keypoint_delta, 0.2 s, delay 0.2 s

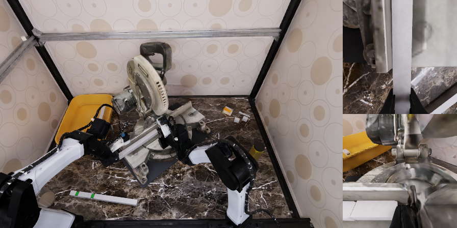R -66 773 540, -61 34 71, 76 1 65, 0. L -254 774 395, 24 95 20, 65 0 -76, 20. Camera 882, -1 77 64, 100 1 0

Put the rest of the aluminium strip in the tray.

R500500500500500500500500500 L494476489488500514514500484
